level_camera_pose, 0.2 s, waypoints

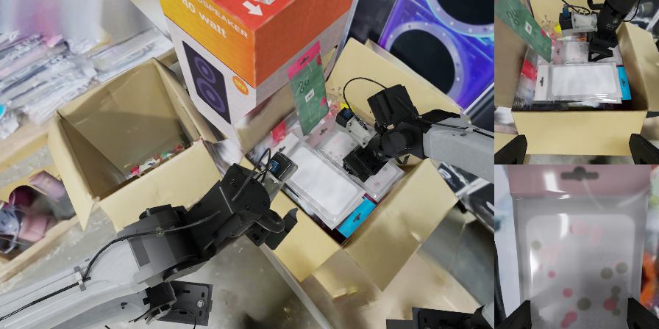R 238 761 339, -22 95 22, 71 0 70, 81. L 26 584 190, 54 65 53, 70 0 -72, 92. Camera 1200, -3 92 39, 100 3 0
R559690335478595522571500570081 L506646298554565553570500428092

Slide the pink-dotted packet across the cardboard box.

R560691335476595522571501571068
